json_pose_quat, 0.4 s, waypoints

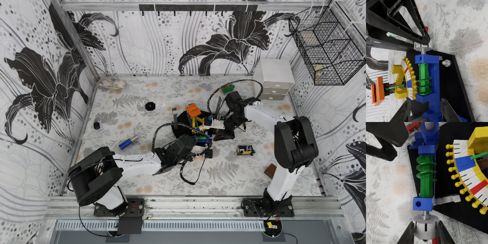R 295 -106 77, -13 52 -85, 99 0 -15, 29. L 257 -9 95, 63 -50 -59, -67 2 -74, 36. Camera -125 39 903, 52 1 -86, 0 -100 -1
{"right": {"position": [0.295, -0.106, 0.077], "rotation": [0.240, -0.693, -0.666, -0.138], "gripper": 0.029}, "left": {"position": [0.257, -0.009, 0.095], "rotation": [0.110, -0.542, 0.707, -0.441], "gripper": 0.036}}

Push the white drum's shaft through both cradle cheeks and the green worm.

{"right": {"position": [0.296, -0.109, 0.078], "rotation": [0.240, -0.696, -0.664, -0.132], "gripper": 0.000}, "left": {"position": [0.256, -0.005, 0.097], "rotation": [0.113, -0.550, 0.701, -0.440]}}
